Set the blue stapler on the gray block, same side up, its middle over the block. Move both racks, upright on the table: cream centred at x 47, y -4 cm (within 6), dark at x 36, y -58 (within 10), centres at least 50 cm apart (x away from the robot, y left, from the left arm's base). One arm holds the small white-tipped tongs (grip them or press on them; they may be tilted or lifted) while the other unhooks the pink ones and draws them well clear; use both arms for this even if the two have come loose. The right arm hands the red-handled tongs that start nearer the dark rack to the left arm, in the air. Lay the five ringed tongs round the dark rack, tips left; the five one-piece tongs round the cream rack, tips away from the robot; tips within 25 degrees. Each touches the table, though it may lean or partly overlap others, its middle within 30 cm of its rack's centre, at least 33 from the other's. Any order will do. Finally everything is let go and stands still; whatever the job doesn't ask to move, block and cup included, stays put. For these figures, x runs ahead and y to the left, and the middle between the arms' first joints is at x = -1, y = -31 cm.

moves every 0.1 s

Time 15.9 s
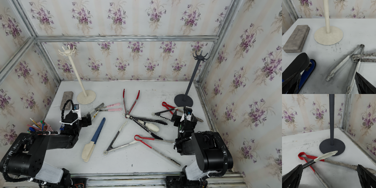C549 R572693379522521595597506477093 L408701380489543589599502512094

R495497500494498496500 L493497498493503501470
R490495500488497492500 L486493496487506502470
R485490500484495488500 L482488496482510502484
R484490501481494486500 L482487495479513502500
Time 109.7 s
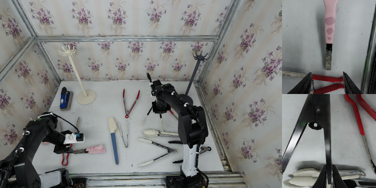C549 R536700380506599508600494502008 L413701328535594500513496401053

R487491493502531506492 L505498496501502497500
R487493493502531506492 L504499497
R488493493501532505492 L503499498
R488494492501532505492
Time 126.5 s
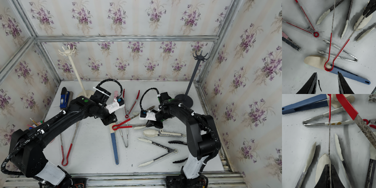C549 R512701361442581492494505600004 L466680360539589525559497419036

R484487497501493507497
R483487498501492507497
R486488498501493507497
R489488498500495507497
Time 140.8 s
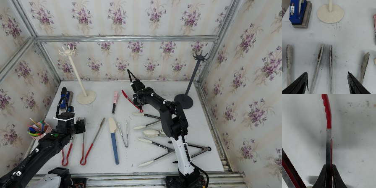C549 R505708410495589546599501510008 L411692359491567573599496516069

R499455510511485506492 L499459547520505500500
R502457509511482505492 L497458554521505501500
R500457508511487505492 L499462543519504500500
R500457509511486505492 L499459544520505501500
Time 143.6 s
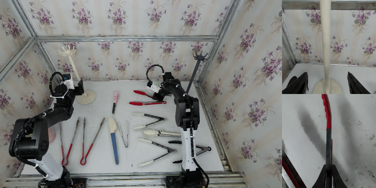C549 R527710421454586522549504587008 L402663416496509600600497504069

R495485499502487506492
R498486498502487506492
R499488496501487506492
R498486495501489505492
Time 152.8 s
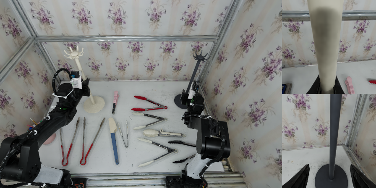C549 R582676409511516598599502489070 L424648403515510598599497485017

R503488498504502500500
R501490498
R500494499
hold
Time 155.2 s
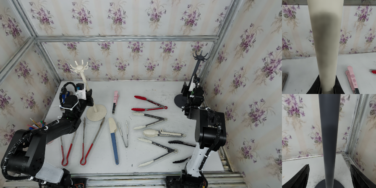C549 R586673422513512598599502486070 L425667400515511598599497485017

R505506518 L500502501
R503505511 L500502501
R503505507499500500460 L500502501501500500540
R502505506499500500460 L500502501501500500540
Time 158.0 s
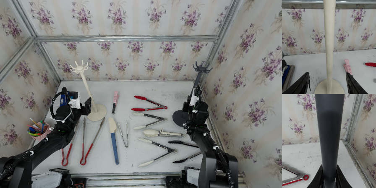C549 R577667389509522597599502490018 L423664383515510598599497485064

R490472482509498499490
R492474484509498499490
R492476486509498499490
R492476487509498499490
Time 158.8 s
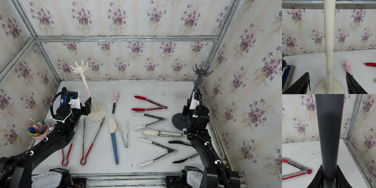C549 R575666382508523597600502491018 L423664383515510598599498485064

R494476495509499499490
R494476495509499499490
R495475496510499499490
R495474496510499499490
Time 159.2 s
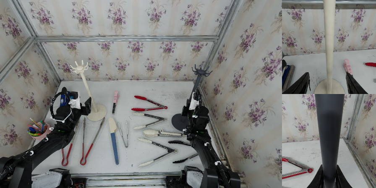C549 R574665382507522597600502492018 L423664383515510598599498485064

R496475497510499499490
R498480498508500499490
R500487500506500500490
R500495500
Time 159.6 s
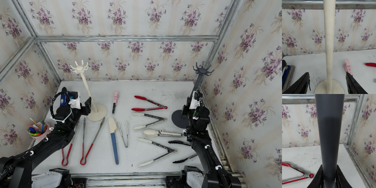C549 R573660381506515599600502493018 L423664383515510598599498485064

hold
hold
hold
hold
R502514502
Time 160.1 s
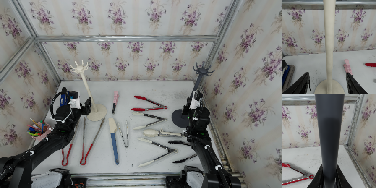C549 R573659381506514599600502493018 L423664383515510598599498485064

R503527504
R502537504
R501538504
R500523502
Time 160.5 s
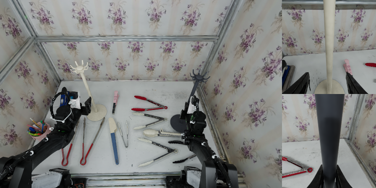C549 R573672382506518598600502493018 L423664383515510598599498485064

R501509503504500499490
R501510502
R501513501
R501513500
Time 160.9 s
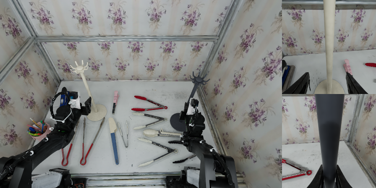C549 R573673382507513599600502493018 L423664383515510598599498485064

R500512500
R500512500497500500490
R501513500496500500490
R502513500496500500540
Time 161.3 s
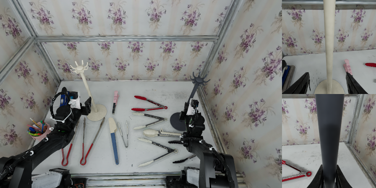C549 R573673382507510599600502493022 L423664383515510598599498485064

R502513500495500500540
R500514500495500501537
R500517499494500501509
R500516499494500501500
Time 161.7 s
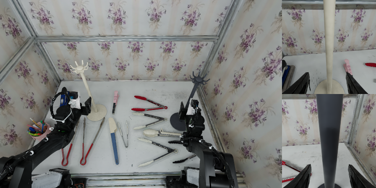C549 R573673382507510599600502493063 L423664383515510598599498485064

R500513499495500501500
R500509499496500500500
R500507499497500500500
R498502486
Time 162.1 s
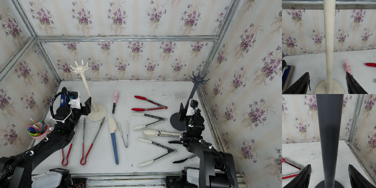C549 R573676382506514599600502493063 L423664383515510598599498485064

R497497475
R497491470
R497489473
R498497479
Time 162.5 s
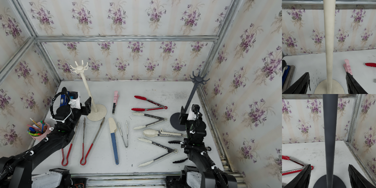C549 R572672373507511599600502493063 L423664383515510598599498485064

R499505482496500501500
R500505485496500501500
R500503487
R500503489
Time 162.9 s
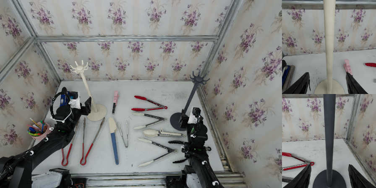C549 R572672368507513599600502493063 L423664383515510598599498485064

R499503490
R500502490
R500500490
R500499493
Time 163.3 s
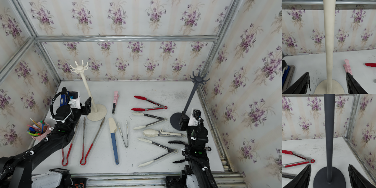C549 R571673365507514599600502493063 L423663383515510598599498485064

R500500496
hold
hold
R500498499
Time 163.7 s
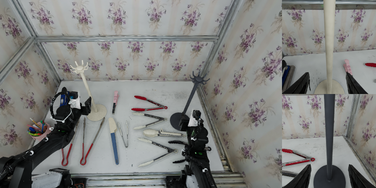C549 R571674365507515599600502493063 L423663383515510598599498485064

R500497500
R501497500
R501497500
R501497500
R500497500
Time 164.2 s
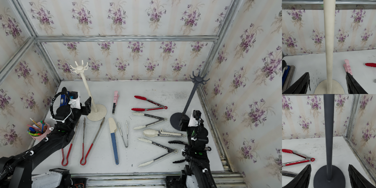C549 R571673365507515599600502493063 L423663383515510598599498485064

R500498500
hold
hold
hold
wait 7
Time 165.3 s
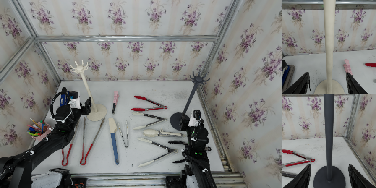C549 R571673365507514599600502493063 L423663383515510598599498485064

hold
hold
hold
hold
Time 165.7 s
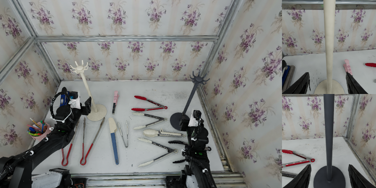C549 R571673365507514599600502493063 L423663383515510598599498485064

done
